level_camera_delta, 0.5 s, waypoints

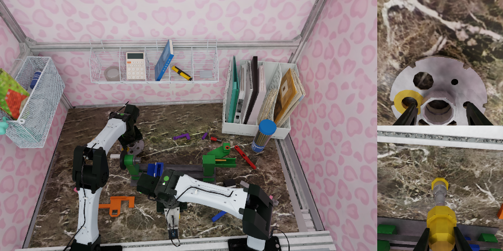R -58 844 218, 0 100 1, -100 0 -10, 28. L -285 951 560, -11 98 16, 81 0 58, 57. Camera 979, 0 82 57, 100 0 0

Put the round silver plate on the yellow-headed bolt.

R500500500500500500472 L500503493500501500499
